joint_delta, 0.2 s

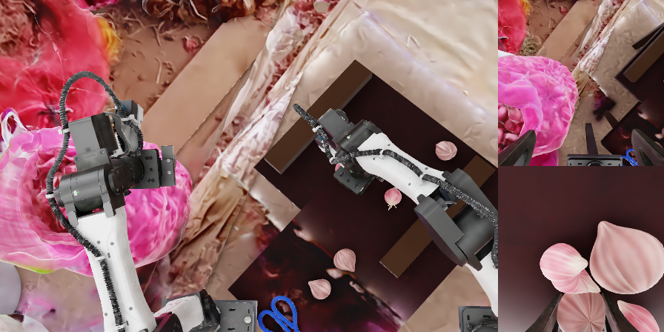R joints 43 131 97 -57 0 -7, 312 -19 16, -2 -1 -100, 77 -64 -1, 38. L joints 14 78 97 -85 5 12, 272 361 323, 42 1 -91, 1 -100 0, 94. Camera 5 -15 1280, 25 19 -95, 3 -98 -19

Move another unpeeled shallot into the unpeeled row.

R502483526457500505496
